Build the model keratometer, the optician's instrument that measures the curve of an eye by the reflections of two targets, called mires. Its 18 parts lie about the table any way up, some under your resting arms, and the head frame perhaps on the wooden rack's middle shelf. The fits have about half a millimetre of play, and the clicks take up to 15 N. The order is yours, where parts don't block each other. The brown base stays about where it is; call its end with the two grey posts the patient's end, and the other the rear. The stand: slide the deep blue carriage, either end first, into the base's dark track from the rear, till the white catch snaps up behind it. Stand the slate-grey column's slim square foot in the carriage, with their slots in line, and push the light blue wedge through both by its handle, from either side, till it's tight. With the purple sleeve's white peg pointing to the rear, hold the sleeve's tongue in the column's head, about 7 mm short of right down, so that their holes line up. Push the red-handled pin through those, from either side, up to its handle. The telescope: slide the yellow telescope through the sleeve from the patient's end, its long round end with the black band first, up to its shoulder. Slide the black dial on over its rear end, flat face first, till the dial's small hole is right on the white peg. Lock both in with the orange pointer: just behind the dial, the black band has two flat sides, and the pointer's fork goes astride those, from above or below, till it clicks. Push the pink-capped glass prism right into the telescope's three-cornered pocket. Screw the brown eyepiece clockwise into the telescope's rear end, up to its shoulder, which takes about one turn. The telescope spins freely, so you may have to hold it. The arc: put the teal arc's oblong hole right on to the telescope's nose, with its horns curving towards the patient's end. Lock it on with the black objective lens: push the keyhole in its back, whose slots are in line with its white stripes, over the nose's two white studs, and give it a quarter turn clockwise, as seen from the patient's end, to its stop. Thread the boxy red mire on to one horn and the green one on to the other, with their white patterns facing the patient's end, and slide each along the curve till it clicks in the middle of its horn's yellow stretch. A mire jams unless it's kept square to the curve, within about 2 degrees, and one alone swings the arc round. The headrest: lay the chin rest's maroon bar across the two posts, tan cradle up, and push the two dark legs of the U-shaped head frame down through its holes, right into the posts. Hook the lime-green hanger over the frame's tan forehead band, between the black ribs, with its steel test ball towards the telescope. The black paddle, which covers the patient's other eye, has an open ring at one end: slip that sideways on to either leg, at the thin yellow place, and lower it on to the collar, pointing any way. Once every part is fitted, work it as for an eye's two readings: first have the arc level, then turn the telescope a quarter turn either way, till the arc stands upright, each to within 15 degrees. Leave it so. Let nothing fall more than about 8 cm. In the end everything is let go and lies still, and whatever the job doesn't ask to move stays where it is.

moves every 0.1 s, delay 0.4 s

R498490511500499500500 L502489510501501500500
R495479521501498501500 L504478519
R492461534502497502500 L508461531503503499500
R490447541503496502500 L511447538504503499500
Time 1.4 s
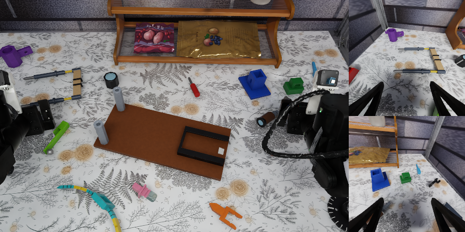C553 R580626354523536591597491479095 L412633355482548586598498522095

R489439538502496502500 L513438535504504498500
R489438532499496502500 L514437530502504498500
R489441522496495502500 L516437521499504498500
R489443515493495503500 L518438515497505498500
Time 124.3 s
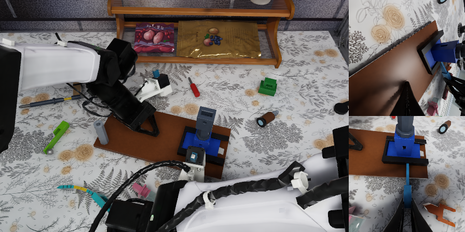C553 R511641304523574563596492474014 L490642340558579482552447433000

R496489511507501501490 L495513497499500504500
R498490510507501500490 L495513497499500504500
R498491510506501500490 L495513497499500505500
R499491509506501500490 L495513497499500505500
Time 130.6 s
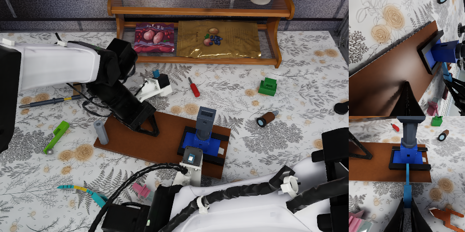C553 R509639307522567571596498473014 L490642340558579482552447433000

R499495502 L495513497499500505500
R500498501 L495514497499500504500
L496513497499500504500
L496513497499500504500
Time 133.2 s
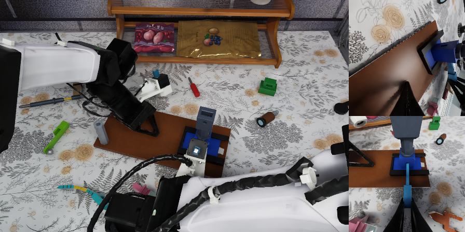C553 R510636310521566572595502470014 L490642340558579482552447433000

R499501503 L495513497499500505500
R499501503 L495513497499500505500
R499501504 L495514497499500504500
R498501504 L495513497499500504500
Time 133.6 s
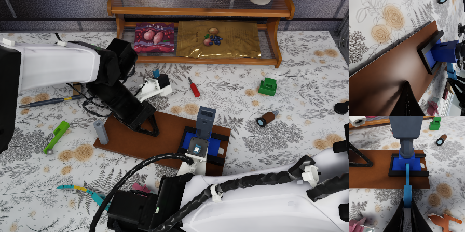C553 R510636310521566572596501471014 L490642340558579482552447433000

R498501504 L496513497499500504500
R497500504 L495513497499500505500
R498500503 L495513497499500505500
R498500498500500500490 L495513497499500504500
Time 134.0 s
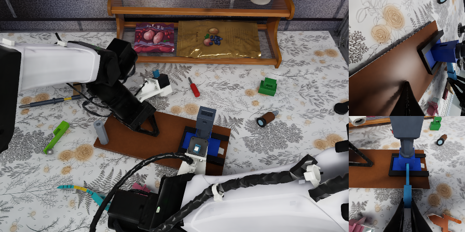C553 R510636310521567572596500472014 L490642340558579482552447433000

R498500496 L496513497499500504500
R499500496 L496513497499500504500
R500500496 L495513497499500504500
R501500497 L495513497499500504500
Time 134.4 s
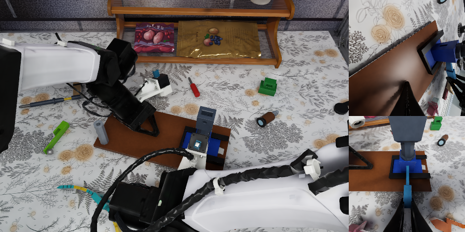C553 R510636312521567572596501471014 L490642340558579482552447433000

R502500497 L495514497499500505500
R502500497 L495513497499500505500
R502500497 L495513497499500504500
R503500497 L496513497499500504500
R504500496 L495513497499500504500
R502500497 L495513497499500505500
R501500498 L495513497499500505500
R500501499 L495513497499500504500
R500503500 L496513497499500504500
R500502500 L496513497499500504500
R500502499 L495513497499500504500
R499502499 L495513497499500504500
R499502499 L495513497499500505500
R500502500 L495513497499500505500
R500502500 L495513497499500504500
R500502500 L495513497499500504500
R500502500 L496513497499500504500
R500502500 L495513497499500504500
R500502500 L495513497499500504500
L495513497499500505500
L495513497499500505500
L495514497499500504500
L495514497499500504500
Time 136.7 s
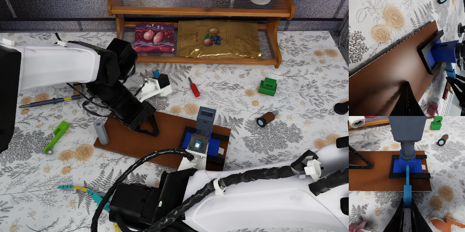C553 R510637312521567572596501471014 L490642340558579482552447433000

L496513497499500504500
L495513497499500505500
L495513497499500505500
L495513497499500505500
L495513497499500504500
R501498505502499500490 L496513497499500504500
R502497511503498500490 L495513497499500504500
R502497513503498500490 L495513497499500504500
R503498515 L496513497499500504500
R503497515 L495514497499500505500
R503496514 L495514497499500505500
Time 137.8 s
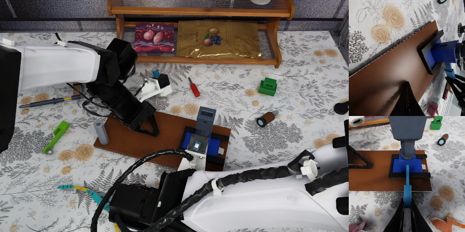C553 R510637312521567572596501471014 L490642340558579482552447433000

R503496514501499502490 L495513497499500504500
R504495513 L495513497499500504500
R503496510 L496513497499500504500
R502496507 L495514497499500505500
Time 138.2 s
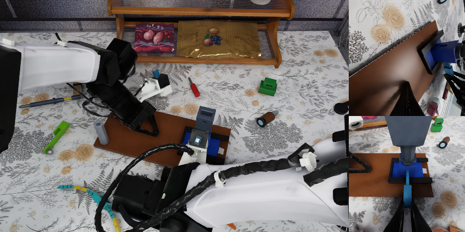C553 R511637316521566572596500471014 L490642340558579482552447433000

R501496505 L495513497499500505500
R502495506501499502490 L495513497499500505500
R503495508 L496513497499500504500
R504494508502500502490 L496513497499500504500
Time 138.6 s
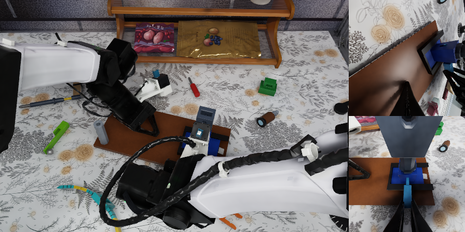C553 R512637319522565573596501471014 L490642340558579482552447433000

R505493509502501502490 L495513497499500504500
R506492510503501502490 L495513497499500505500
R506492510503501502490 L495514497499500505500
R505492510503501502490 L496513497499500504500
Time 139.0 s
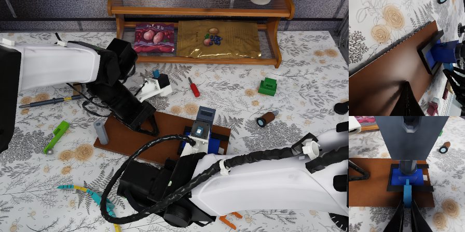C553 R512637320522565573596500471014 L490642340558579482552447433000

R505492510503502502490 L495513497499500504500
R505492510503502502490 L495513497499500504500
R505492510504502503490 L495513497499500505500
R505492510504502503490 L495514497499500505500
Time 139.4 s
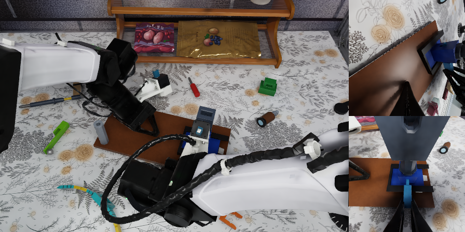C553 R512637320522565573596499472014 L490642340558579482552447433000

R505493509504502502490 L495513497499500504500
R504493508504502501490 L495513497499500504500
R504494507504502500490 L495513497499500504500
R504494507504502500490 L496513497499500504500
R504494507504502500490 L495514497499500504500
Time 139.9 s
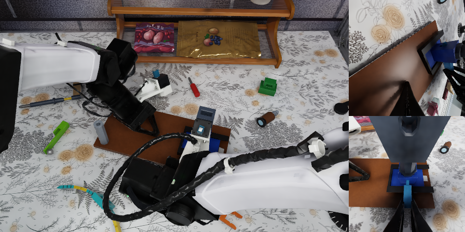C553 R513637321521566573596501472014 L490642340558579482552447433000

R504494507504502500490 L495513497499500505500
R504494507504502500490 L495514497499500505500
R504494506504502500490 L495513497499500505500
R504494506504502500490 L495514497499500504500
R504494506504502500490 L495513497499500504500
R504494506504502500490 L495513497499500504500
R504494506504502500490 L495513497499500504500
R504494506504502500490 L495513497499500504500
R504494506504502500490 L495513497499500505500
R504494506504502500490 L495514497499500505500
R504494506504502500490 L495513497499500504500
R504494506504502500490 L496513497499500504500
R502497503502501500490 L497505499500500502500
R499499500500500500490 L499496500500500500500
R500499500500500500514 L499492501
R500499500500500500512 L499489501
R500499500500500500510 L497479501
R496500495 L495469502
R492501492499497500500 L494455504502500499540
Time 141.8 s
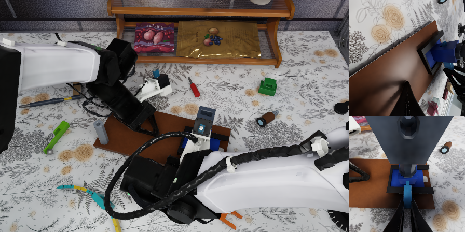C553 R513637321521566572596501472014 L490642340558579482552447433000

R493500492 L494442507504499497540
R495500493 L494446507505499497540
R497500495 L489444511506497496534
R498499497 L485446513507496496527
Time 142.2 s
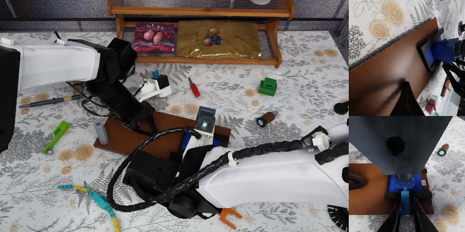C553 R514636323523564573595501469024 L489641339556580480553446434007

R498499496 L481444516507495496511
R498499497 L486452513507496496500
R497498497 L484455517509496496500
R497498497 L480458519510495497500
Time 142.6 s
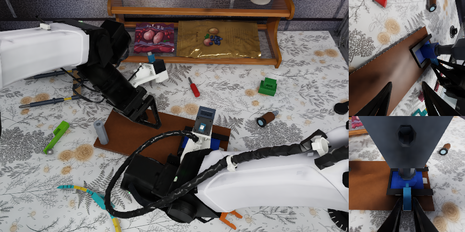C553 R513636322521564573596501471024 L488631341557580482553447434062

R497497496 L474457525512493497500
R497498497 L479460521511494497500
R498498497 L477462522512494498500
R499498498 L475465525513494499500
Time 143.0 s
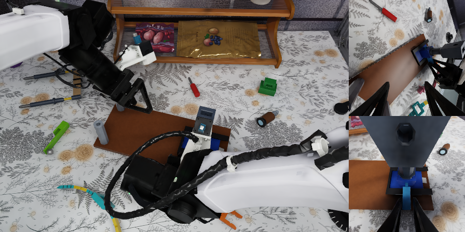C553 R513636321522565573596500472024 L482622346559580489556450434072

R499497498 L470466530514492500500
R498498498 L475468525513494499500
R498497498 L474470526514494500500
R498497498 L473472527515494501500
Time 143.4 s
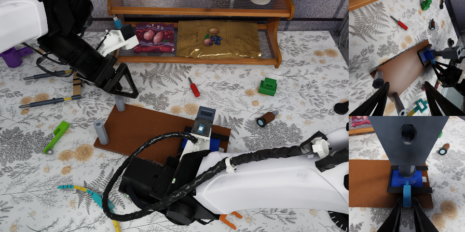C553 R513636321522565573596500472024 L474617353560580499561453436072

R498497498 L467471532516492501500
R499497498 L473471529515493501500
R498496498 L472472530516493501500
R498496497 L471475530516493502500
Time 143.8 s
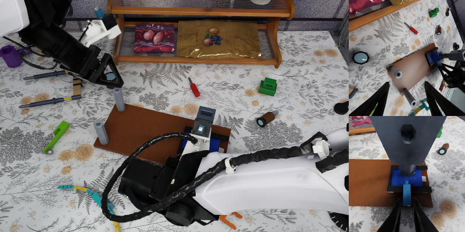C553 R513635320522565573596500472024 L465615359558581507566458438072

R498495497 L466476534517492503500
R498496498 L472477528515494502500
R498496498 L470478529514494503500
R498496497 L469480530514494503500
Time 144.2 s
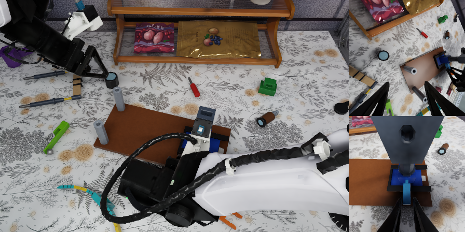C553 R513635320522565573596499472024 L456614365555582516572463441072

R499496496 L463482533515492504500
R499496497 L469486528513493503500
R499495497 L467490528512493503500
R499494497 L466493528511493504500
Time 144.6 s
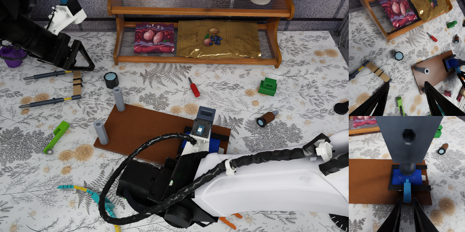C553 R512634319522565573596500472024 L446614372551582527577471444072

R498494496 L461495529511492504500
R498495496 L467494525510493503500
R498494495 L466491525511493504500
R499493494 L464490526512493504500
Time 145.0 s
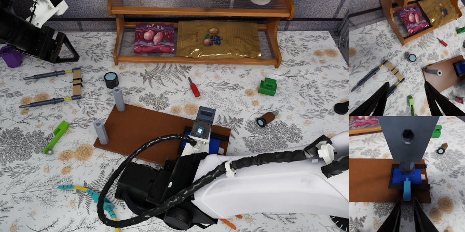C553 R512634318522565573596500472024 L436612378545581538582478448072

R499491493 L458493527512492505500
R500492494 L465494523510493504500
R499489494499501501500 L463494522510493504500
R500486493 L463492522510493504500
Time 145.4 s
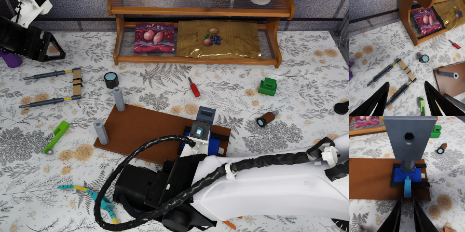C553 R511633317521565573596500472024 L426614382539581544587483454072

R499483491 L457493524511492505500
R500487492 L464492521510493504500
R504484494497503501500 L461491521511493504500
R508480496496504501500 L460489522512493504500
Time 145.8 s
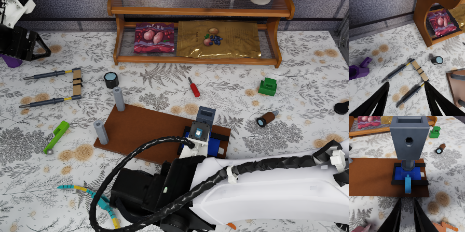C553 R511631315521565573596500472024 L416616386533580550591488459072

R509474497495505502500 L454491522512492505500
R508480496494504502500 L462491519510493504500
R514482498492505501500 L461491519510493504500
R520484499490506501500 L460490521511493504500
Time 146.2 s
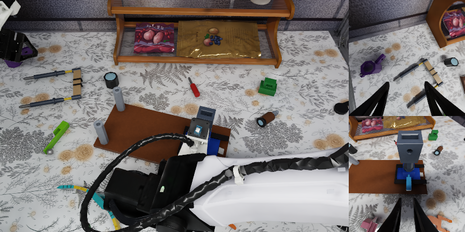C553 R510625314521565573596502471024 L404619389526578556594493466072

R523480501489507501500 L455491523512492504500
R528476503488509504500 L460499528512493503500
R532476504486510504500 L469506533511494502500
R526487501487507502500 L482500530510497502500
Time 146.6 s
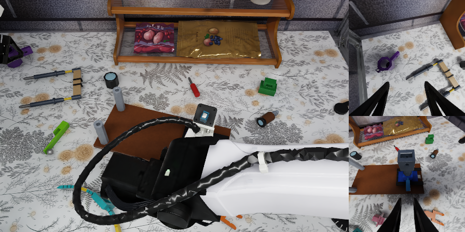C553 R510618314520567571595504469024 L394622391520577560596495473072

R528492501486506503500 L490491523508498501500
R530495501485506504500 L493480517508498502500
R536496505484508507500 L494474516509499502500
R540496508484509509500 L494478514508499502500
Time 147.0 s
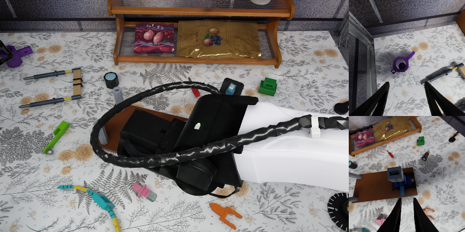C553 R519608317524574563590507458024 L383628396515575564598498480072

R538500509485507511500 L495480512507499501500
R535504509486505513500 L496482511506499501500
R526507506488502511500 L498487507505499500500
R524510506491500512500 L499494503
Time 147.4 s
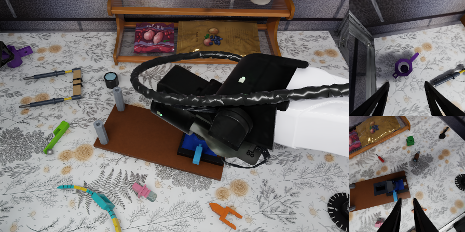C553 R528605320527580554586506449024 L382630398514574565598499480072

R525511508492500512500 L500497500
R526510509494500512500
R527505511497500513500 L502500498
R526503510500498513500 L502500498
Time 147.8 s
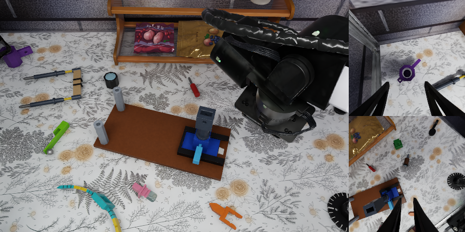C553 R544603325524588542576510436024 L380626401512571570598501481072

R528501510501498513500 L502500498
R529497508503497511500 L502500498
R526495506505495510500 L502500498
R521495504505494509500 L502500498
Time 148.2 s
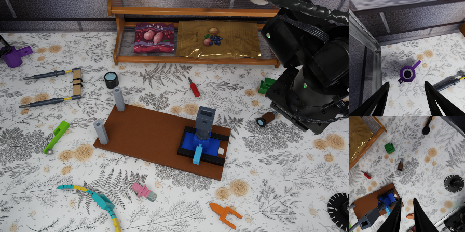C553 R555604328519591537571513431024 L380625401512570570598501482072

R515495504505494508500
R509496504505494506500 L500498499
R505497504504494505500 L500496500
R504498503504495505500 L500496500
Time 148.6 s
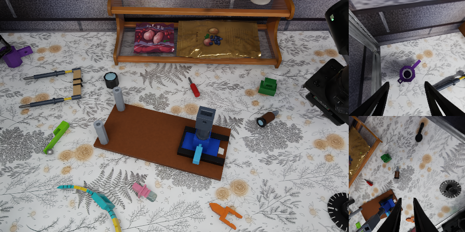C553 R569602330513591539565521427024 L380625401513570570598501482072

R503498503504495505500 L500496500
R502498503503496505500 L500496500
R500499503503496504500 L500496500
R500499504503496504500 L500497500
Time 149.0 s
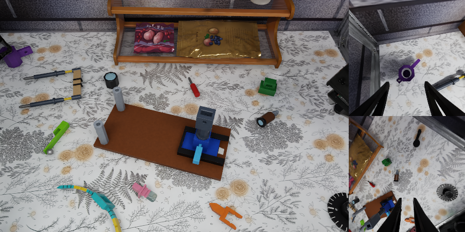C553 R576599329510590543565527428024 L381626401513571570598500481072

R501498504503496504500
R500499504503496504500
R497500504503496504500
R494500505503496504500
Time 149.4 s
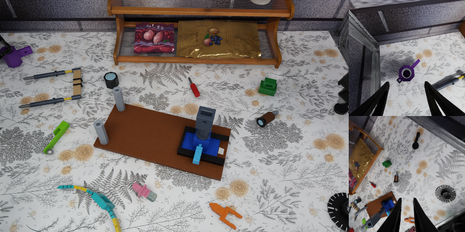C553 R579597329509589544564529429024 L381625401513570570598500481072

R494501505502496503500
R495502505502497503500
R495502505502497503500
R496502505502497503500
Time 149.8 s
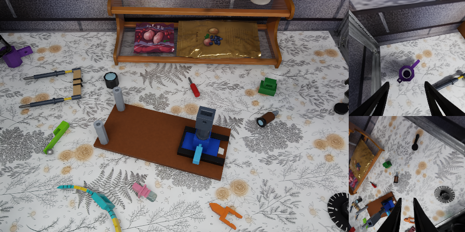C553 R581597328508589545564531429024 L381625401513570570598501481072

R497501504502498502500
R498500503
R499500502
hold
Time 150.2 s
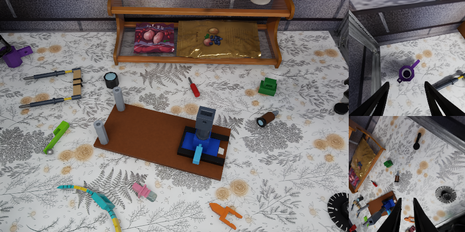C553 R580597328506589546565532431024 L381625401513570570598501481072

hold
hold
hold
L512491503503503503500
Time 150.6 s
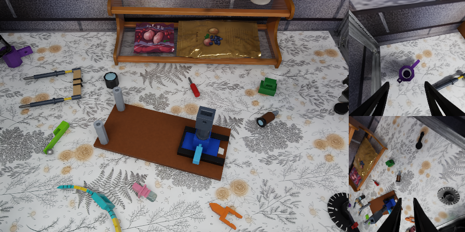C553 R579597329503588548565534432024 L381625401513570570598501481072

L525482506506507505500
L516489498503505504500
L503496494501502503500
L488506489497499501500
L482514486495498500500
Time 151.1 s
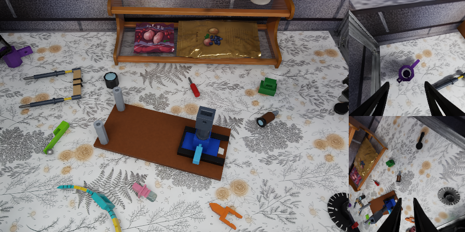C553 R579597330503588548565534432024 L381625401513570570598501481072

L485516492496498500500
L491519496496499500500
L496520500497499500500
L496522502497499500500
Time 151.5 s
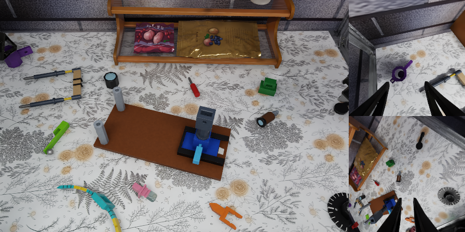C553 R579597330503588548565534433024 L386623400515569571597503477072

L496525503497499500500
L495527504496499500500
L494530504496499500500
L495529504496499500500
